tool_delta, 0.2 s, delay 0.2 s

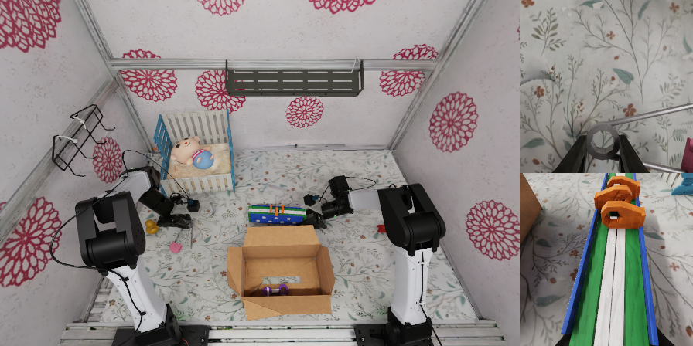R 136 784 426, -89 46 -4, -4 1 100, 43. L -265 742 391, 47 88 -7, -7 -4 -100, 29. Camera 803, -1 77 64, 100 1 0

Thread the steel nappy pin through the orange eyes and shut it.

R500500500500500500499 L506500486503499501471
